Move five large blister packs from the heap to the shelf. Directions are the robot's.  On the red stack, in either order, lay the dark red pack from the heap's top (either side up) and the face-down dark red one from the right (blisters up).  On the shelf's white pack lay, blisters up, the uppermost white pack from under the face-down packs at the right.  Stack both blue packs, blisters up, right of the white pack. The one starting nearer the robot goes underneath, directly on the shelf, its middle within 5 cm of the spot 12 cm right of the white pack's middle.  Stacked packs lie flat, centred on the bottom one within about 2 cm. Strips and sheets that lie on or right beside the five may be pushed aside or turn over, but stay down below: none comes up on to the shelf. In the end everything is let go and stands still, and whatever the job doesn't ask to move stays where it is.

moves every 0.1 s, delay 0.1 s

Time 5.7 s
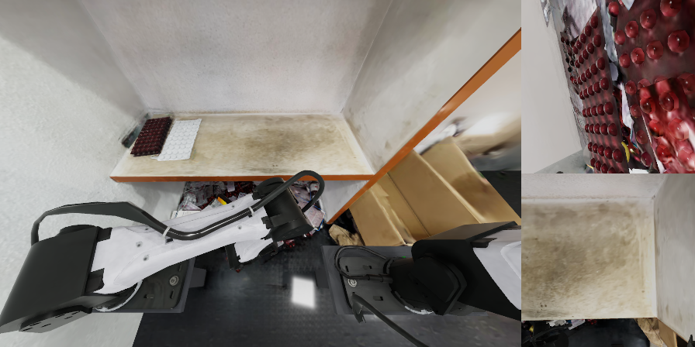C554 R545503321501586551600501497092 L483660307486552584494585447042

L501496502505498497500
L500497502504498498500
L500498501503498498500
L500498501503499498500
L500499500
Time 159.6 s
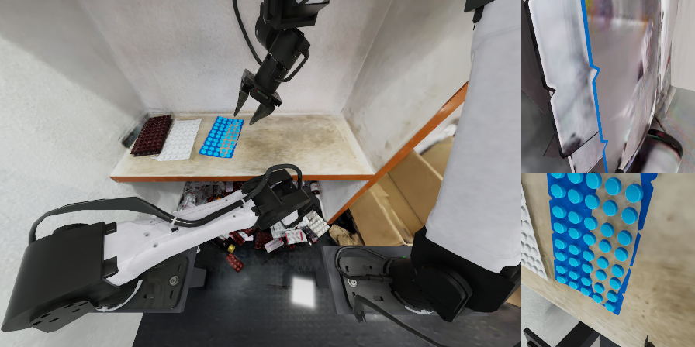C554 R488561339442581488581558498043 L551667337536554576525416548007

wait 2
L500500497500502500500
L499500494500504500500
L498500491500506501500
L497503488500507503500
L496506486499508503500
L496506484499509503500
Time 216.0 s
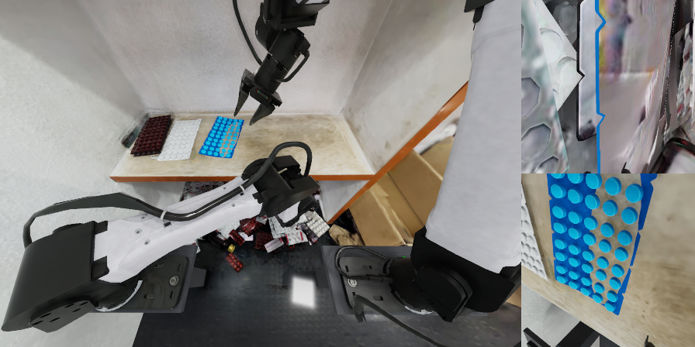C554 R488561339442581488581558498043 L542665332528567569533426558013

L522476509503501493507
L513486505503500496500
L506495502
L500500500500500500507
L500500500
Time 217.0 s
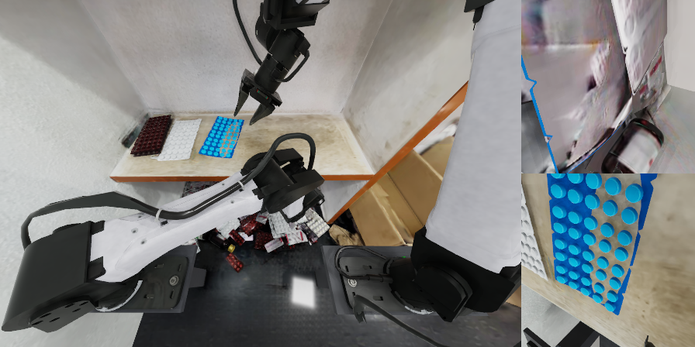C554 R488561339442581488581558498043 L548659334532563570529423557005

hold
hold
hold
hold
L498504496504499500525
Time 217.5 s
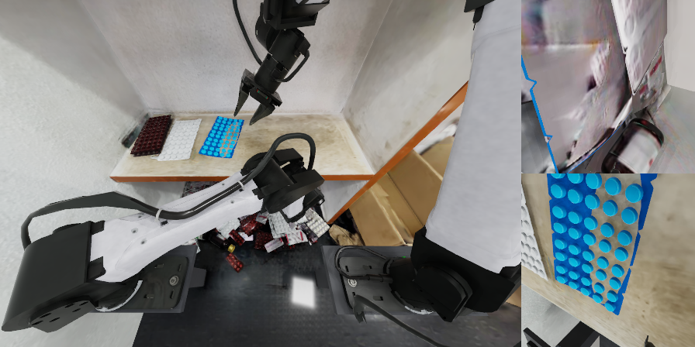C554 R488561339442581488581558498043 L548659334532563570529423557003

L497507493508498499525
L493513489510497500512
L486525484510496503500
L478535483507496506500
L475535487506495507500
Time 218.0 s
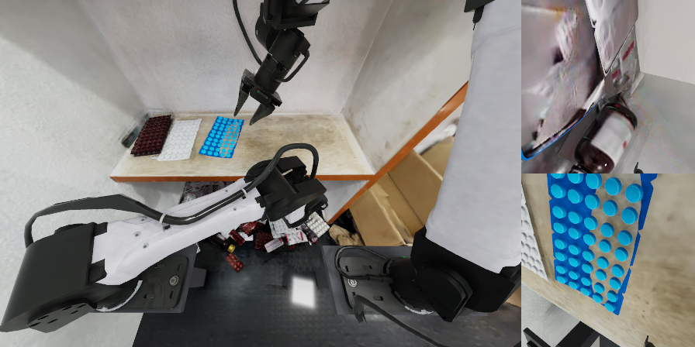C554 R488561339442581488581558498043 L552656334535553577521415548027

L479529491505496506500
L483524494505496505500
L485524493504497505500
L484525492503497505500
L483526491502498505500
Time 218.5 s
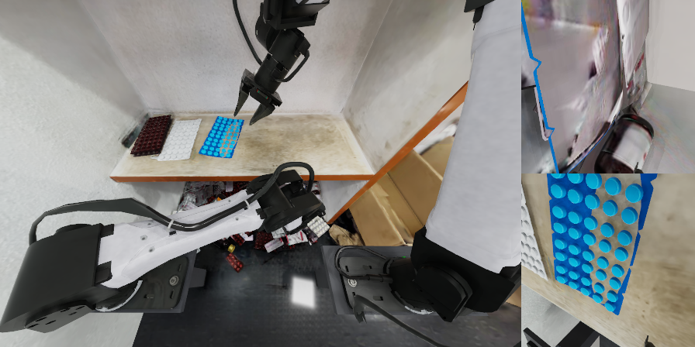C554 R488561339442581488581558498043 L551661333532548582520412544027

L482524491501498506500
L482522491501499506500
L484520491500499506500
L484520491500500506500
L484520491500500506500
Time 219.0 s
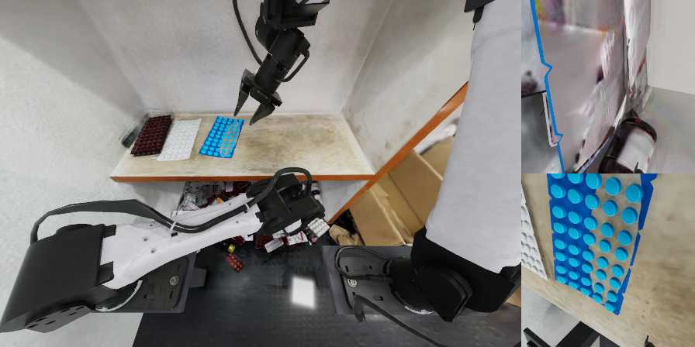C554 R488561339442581488581558498043 L551662333530546583519411542027

L484521490500500506500
L485518492500500505500
L491510495500500503500
L497502500
L501498501
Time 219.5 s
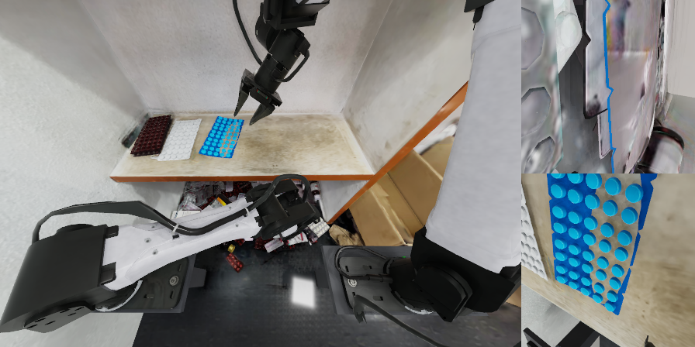C554 R488561339442581488581558498043 L546668330528548583523413543027

L502498501
L502498501
L502498501
L502498501
L501498501
L501498501
L501498501
L501499500
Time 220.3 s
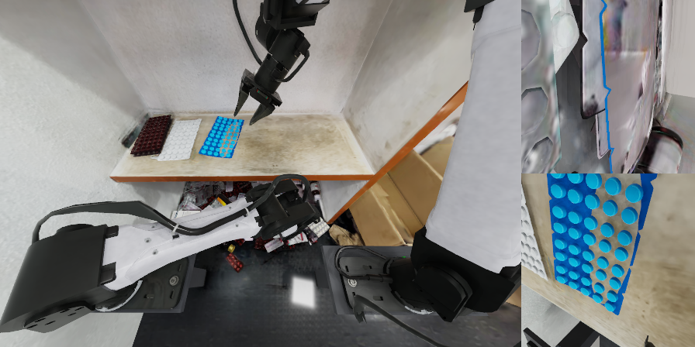C554 R488561339442581488581558498043 L546667330528548583523413542027

hold
L501500502
L502501503
L502502505499501499500
L500504505
L498508504
L497509504498501500500
L495510505
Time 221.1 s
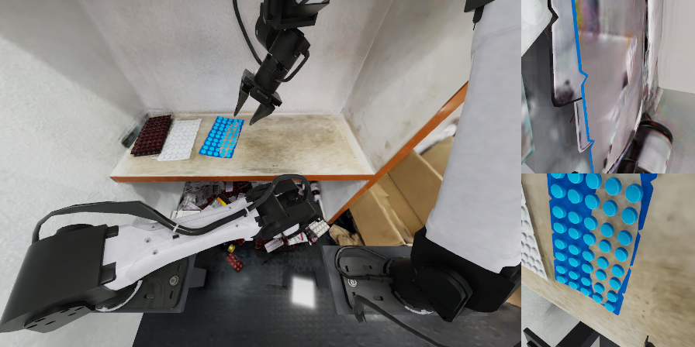C554 R488561339442581488581558498043 L549665332530546584521411541027

L492512505497501502500
L492512505498501502500
L493512506498501502500
L493511506498501503500
L493511506498501503500
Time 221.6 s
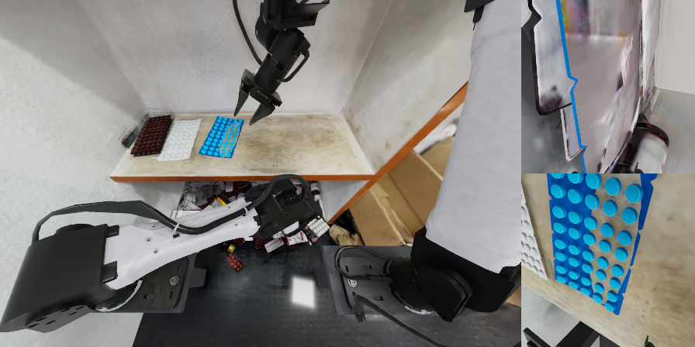C554 R488561339442581488581558498043 L550666334531545583520411541027

L492510504498501503500
L492511502497501502500
L491511501497500502500
L491511500497500502500
L491511500498500502500
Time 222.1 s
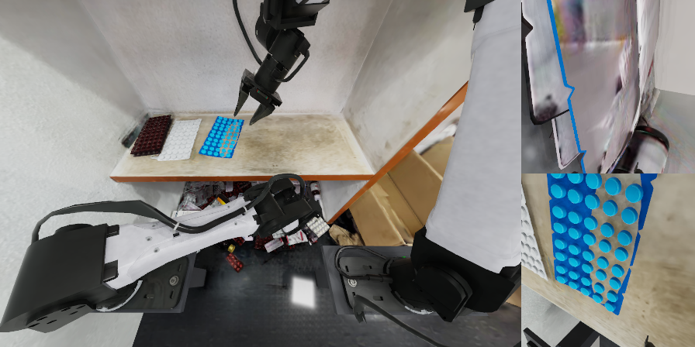C554 R488561339442581488581558498043 L550666335531546583521411541027

L491510500498500502500
L493509500
L495506500
L499503500
L498503500
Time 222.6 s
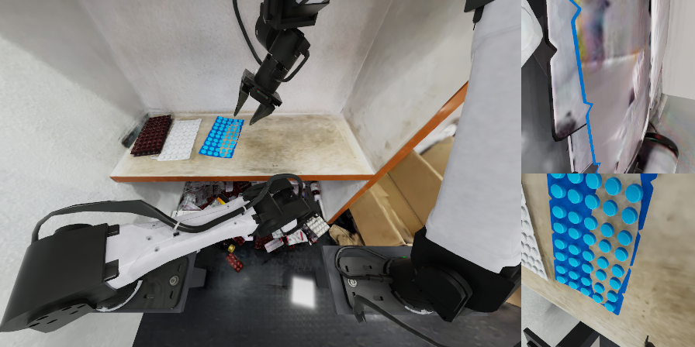C554 R488561339442581488581558498043 L549668335531547583522412542027

L498503499
L498503499
L498503499
L498503499
L498502499
L498502499
L498502499
L498502499
L498501499
L498500500498500501500
L498499500
L499498500497500500500
L499497500
L499497500
L500497501
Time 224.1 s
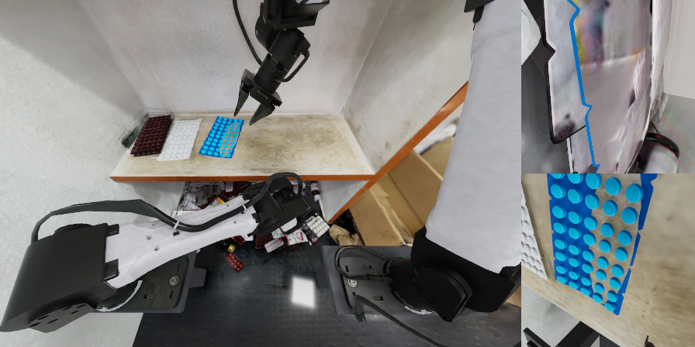C554 R488561339442581488581558498043 L549668335531548582522412543027

L500497502
L501497503
L501497504498499500500
L501497505
L501497506
L501497505
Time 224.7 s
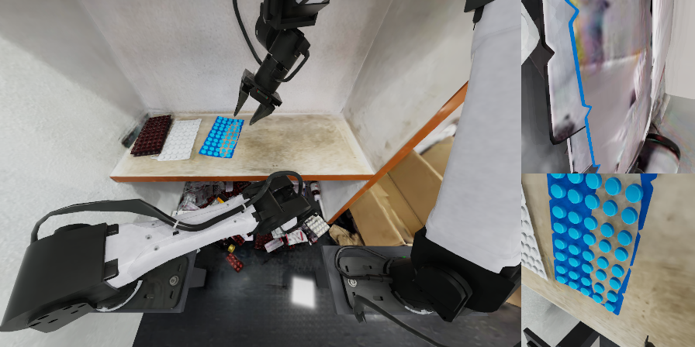C554 R488561339442581488581558498043 L549668335531549581523413544027

L502497505
L502496504
L501496505
L501497504
L502497504
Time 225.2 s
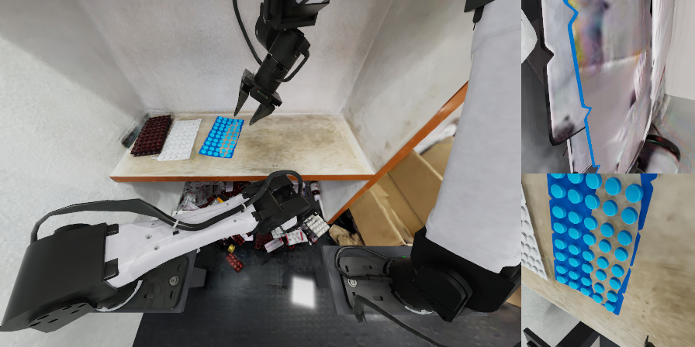C554 R488561339442581488581558498043 L549668336531550581523413544027

L501497504
L501497503
L501497502
L502497501
L502497501
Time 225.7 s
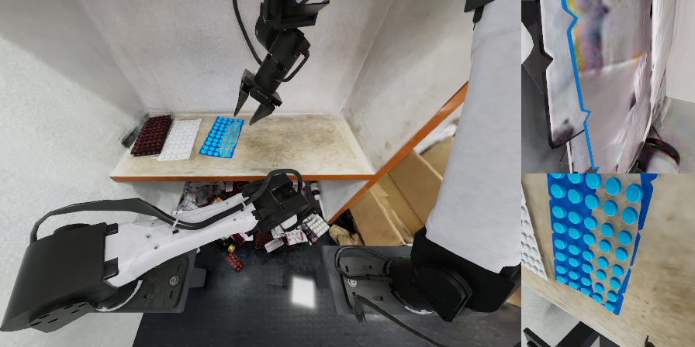C554 R488561339442581488581558498043 L549668336531550581522414545027

L502497501
L502497501
L502497501
L501497501
L501497501
L501497501
L501498501
L501498501
L501498501
L501497501
L501497501
L501496501
L502496500
L502496500
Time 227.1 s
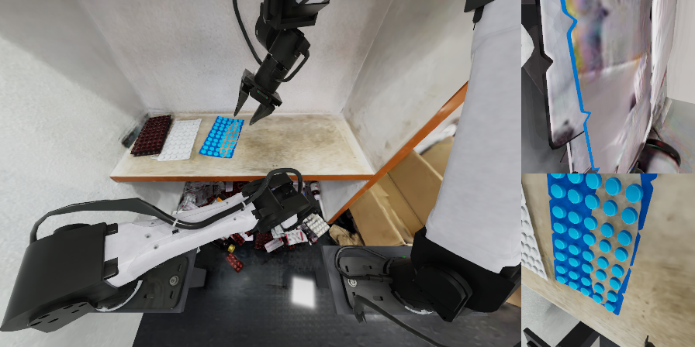C554 R488561339442581488581558498043 L548668336530551580523414546027

L502496500
L503496501
L503496501
L503496501
L503496501
L503496501
L503497501
L503497501
L503497501
L503497501
L503497500
L503497500
L503497500
L503497500
L503498500
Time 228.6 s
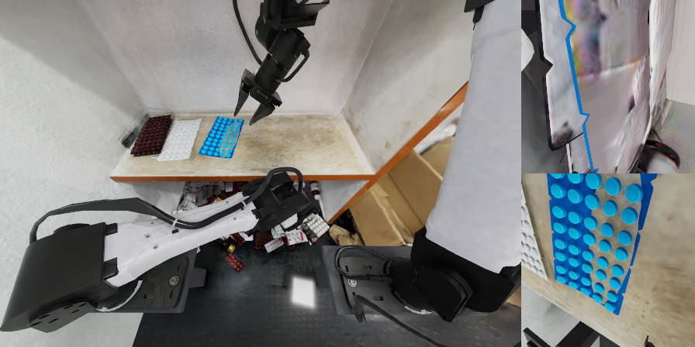C554 R488561339442581488581558498043 L548667337530551581523414546027

L502499500
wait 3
L501500501
L501500502
L502500503
L502500503
L502501503
L500502502
L500503502
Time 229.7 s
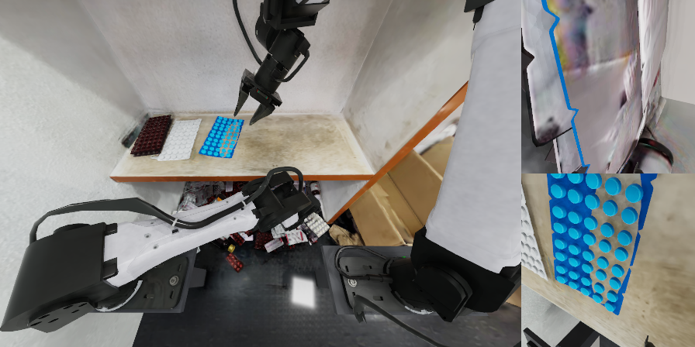C554 R488561339442581488581558498043 L549666337530550581522414545027

L498504501
L498504501
L497505500
L497505500
L496505499
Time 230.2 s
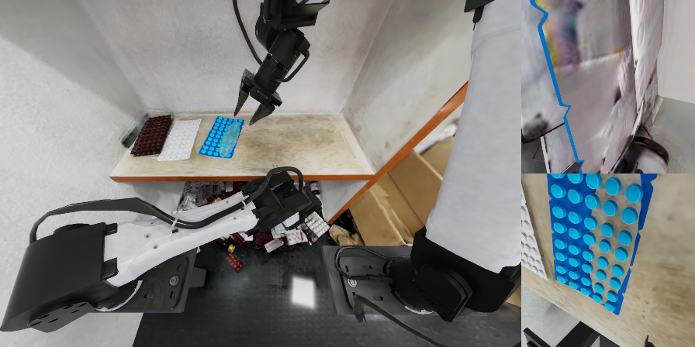C554 R488561339442581488581558498043 L550665338531550581522413545027

L495506498
L495506498
L496506497
L496506497
L496506497
L496506497
L496506497
L496505497
L497504498
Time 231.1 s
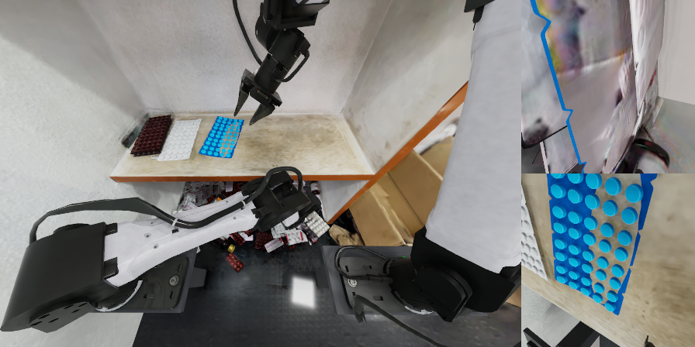C554 R488561339442581488581558498043 L550666338531550581522414545027

L499502499
hold
hold
hold
hold
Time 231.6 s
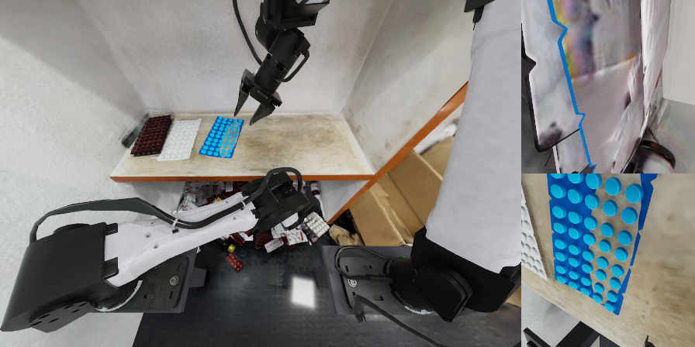C554 R488561339442581488581558498043 L549667338530551581523414546027

hold
hold
L500500501
L500500501
L501501501
hold
L501499501
L501498501
L502498501
L501498501
L501498501
L501499501
L501499501
L501498501
L501499501
L501499501
L501499501
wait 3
L501499500500500500495
L500500500500500500495
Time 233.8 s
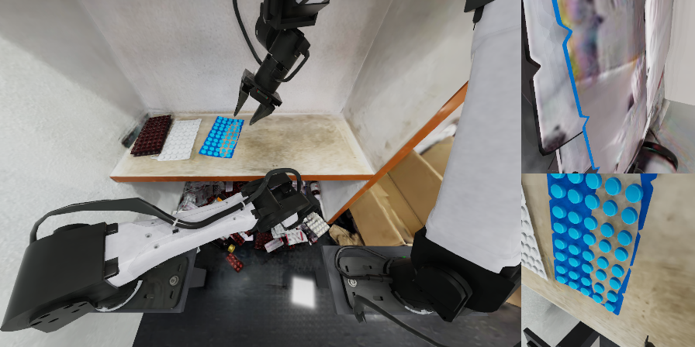C554 R488561339442581488581558498043 L549667338530551581523414546026

L500500500500500500495
L500500500500500500495
L500500500500500500495
L501499500500500500495
L500500500500500500495
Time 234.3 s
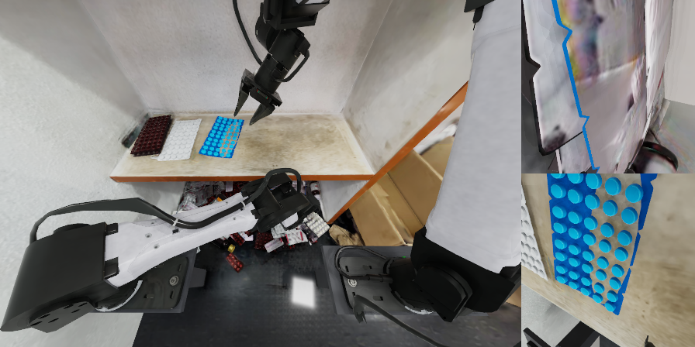C554 R488561339442581488581558498043 L549667338530551581523414546017

L500500500500500500495
L500500500500500500495
L500500500500500501495
hold
hold
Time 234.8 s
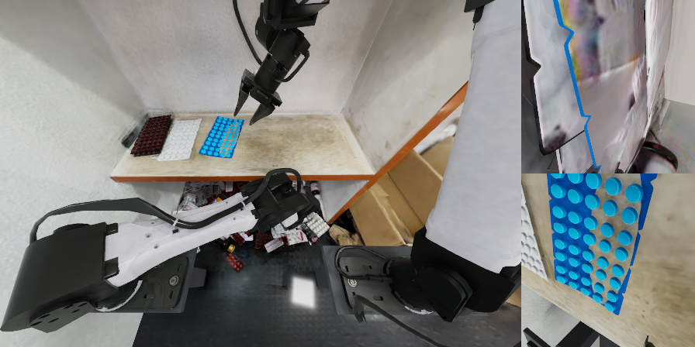C554 R488561339442581488581558498043 L549667338530551581523414546006

hold
hold
hold
hold
hold
